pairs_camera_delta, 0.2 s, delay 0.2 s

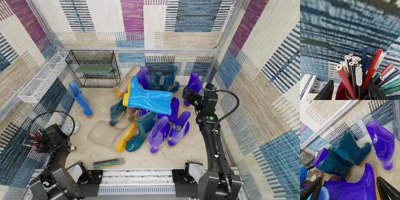R 242 -41 750, -14 -57 81, 82 40 42, 93. L -634 254 722, -95 19 24, -7 -90 42, 54. Camera 868, 1 -64 -77

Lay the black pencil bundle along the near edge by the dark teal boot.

R: position x=+0 y=+0 z=+0 | L: position x=-16 y=-5 z=+2 rotation rx=+1.6 ry=-0.3 rz=+1.8 grip=+1
